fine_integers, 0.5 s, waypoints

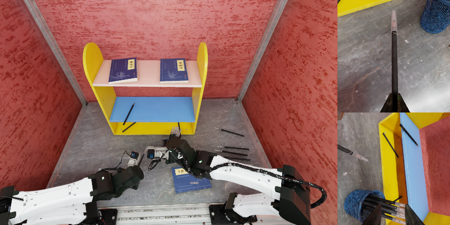R 250 -9 215, 72 48 -50, 61 -9 79, 31. L 167 128 108, 62 -18 -77, -33 -94 -4, 7. Camera -125 -22 855, 66 -2 -75, -3 -100 0
24969,-899,21486,16271,19132,13952,3149,16716,12847,10849,28373,-4938,10396,719

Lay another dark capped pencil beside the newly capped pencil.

24817,-5541,19726,20623,15726,14038,3156,17957,11301,4424,29286,-213,11756,0
